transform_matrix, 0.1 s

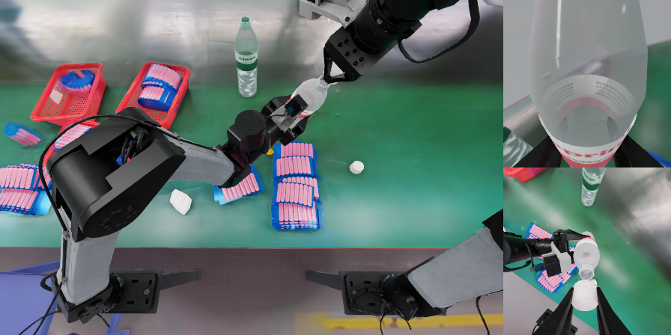R 359 -146 287, 32 13 -94, 67 -73 12, 30. L 414 -121 130, 70 -71 0, -67 -66 -34, 57. Camera 58 -6 553, 41 1 -91, 0 -100 -1
right matrix: 0.672 0.670 0.316 0.359 0.668 -0.732 0.131 -0.146 0.319 0.123 -0.940 0.287; gripper: 0.030
left matrix: -0.244 -0.667 0.703 0.414 -0.237 -0.662 -0.711 -0.121 0.940 -0.341 0.003 0.130; gripper: 0.057

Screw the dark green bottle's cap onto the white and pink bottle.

right matrix: 0.669 0.672 0.318 0.359 0.669 -0.731 0.136 -0.146 0.324 0.122 -0.938 0.286; gripper: 0.000
left matrix: -0.242 -0.668 0.703 0.414 -0.236 -0.663 -0.711 -0.121 0.941 -0.338 0.003 0.130; gripper: 0.052
